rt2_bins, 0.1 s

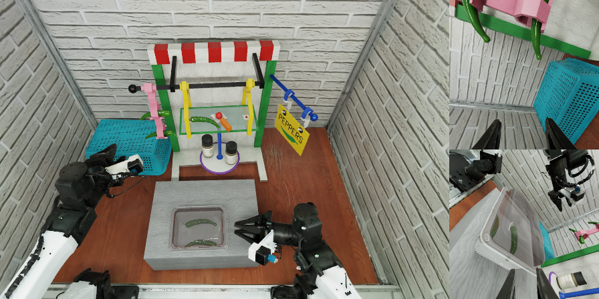R 147 -102 219, 17 98 -14, 56 2 83, 21. L 339 263 310, 98 -11 -18, -21 -28 -94, 45. Camera -115 -57 903, 62 0 -78, 0 -100 1

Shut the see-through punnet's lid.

0 128 125 129 128 128 128 191 128 128 128 128 128 128 125
